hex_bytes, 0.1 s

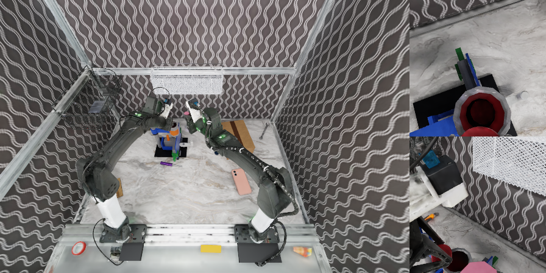R -78 533 541, -64 19 75, 76 0 65, 22. L -182 625 577, 24 74 63, 94 -1 -35, 31. Camera 883, 0 79 62, 100 -1 0

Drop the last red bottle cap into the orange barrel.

800800800800800800E0D8008008007F4804805BC0
